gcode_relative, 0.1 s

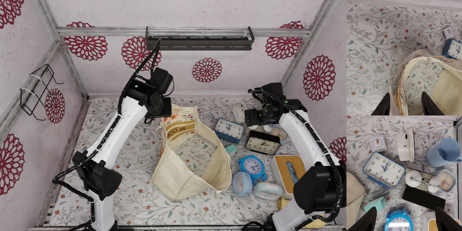R 409 -301 217, 51 -6 -86, 4 -99 10, 82. L 391 102 286, 47 -12 -87, -1 -99 14, 45. Camera -128 62 891, 64 -1 -77, -1 -100 0

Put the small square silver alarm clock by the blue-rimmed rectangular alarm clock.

T1 G91 G1 X0.1 Y0.0 Z0.3 A0.0 B0.0 C0.0 S82.9
T2 G91 G1 X0.0 Y0.0 Z0.0 A0.0 B0.0 C0.0 S46.4
